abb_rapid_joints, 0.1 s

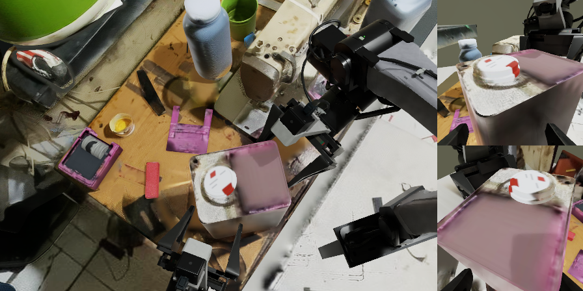R joints 12 81 62 -86 -65 -103, 154 -114 209, -30 87 -39, 95 31 -6, 76. L joints -100 65 19 42 -60 -3, 99 9 203, 76 -65 -3, -65 -76 -3, 76. Camera 7 -11 853, 30 -4 -95, -32 -94 -6
T_ROB_R: MoveAbsJ [12.3,80.9,61.7,-85.6,-65.4,-102.9], vmax, fine, tool0;
T_ROB_R: g_MoveTo 75.9;
T_ROB_L: MoveAbsJ [-100.0,65.3,18.6,42.1,-59.7,-3.3], vmax, fine, tool0;
T_ROB_L: g_MoveTo 76.1;

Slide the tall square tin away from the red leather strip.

T_ROB_R: MoveAbsJ [13.1,78.9,60.7,-83.3,-66.5,-101.5], vmax, fine, tool0;
T_ROB_R: g_MoveTo 69.5;
T_ROB_L: MoveAbsJ [-99.9,66.5,18.9,43.9,-58.3,-3.4], vmax, fine, tool0;
T_ROB_L: g_MoveTo 69.4;
